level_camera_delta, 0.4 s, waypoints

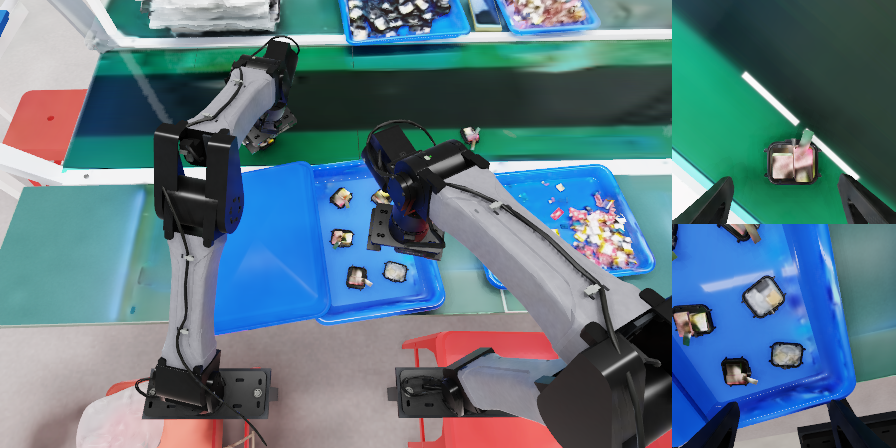R 115 586 233, 6 100 7, 98 -4 -18, 67. L -162 675 533, -28 92 27, 73 1 69, 78. Camera 704, 1 91 42, 100 -1 0

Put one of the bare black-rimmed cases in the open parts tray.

R504574490491515507501 L500500500500500500499
